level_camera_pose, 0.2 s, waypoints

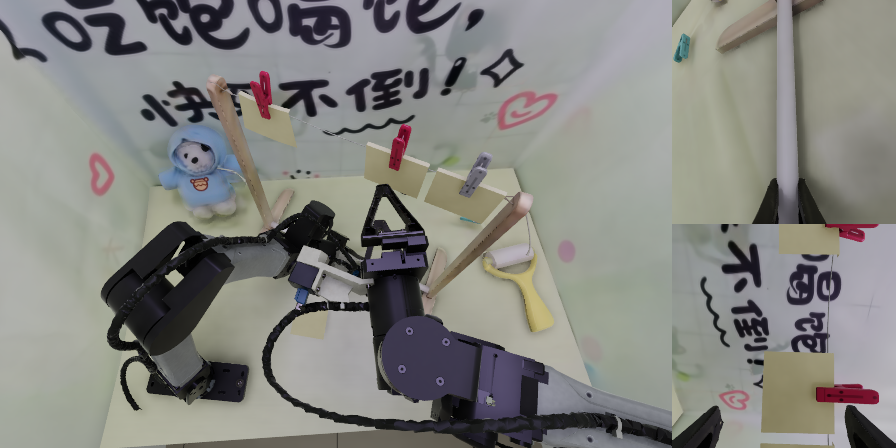R 56 351 174, -7 3 100, -8 -100 2, 86. L 52 733 235, 76 65 4, -36 46 -81, 14. Camera 754, 0 91 41, 100 0 0
R514588293493503600492400502086 L513683309576565504464546419014

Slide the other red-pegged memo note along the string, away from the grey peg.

R520585294505501600498400502086 L512685308574567503464544418000
